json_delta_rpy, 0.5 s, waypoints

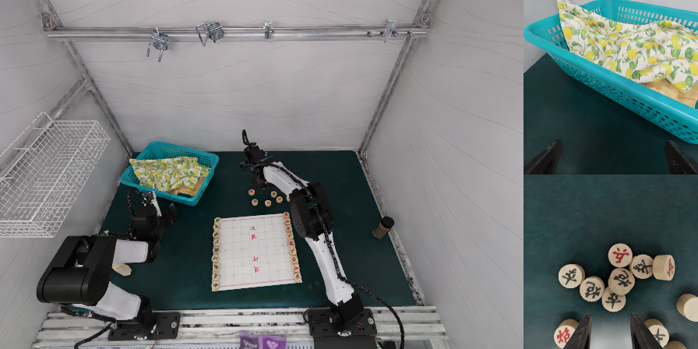R 519 -72 44, 44 -3 -90, -13 -99 -3, 35. L 376 330 79, 88 21 -42, 24 -97 1, 93. Camera -127 -52 872, 64 -1 -77, -2 -100 0

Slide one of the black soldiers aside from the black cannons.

{"right": {"position": {"x": 7.7, "y": -3.8, "z": -25.2}, "rotation": {"roll": -1.4, "pitch": 2.2, "yaw": 0.0}}, "left": {"position": {"x": 0.1, "y": 0.0, "z": 0.2}, "rotation": {"roll": 0.1, "pitch": 0.0, "yaw": 0.0}}}
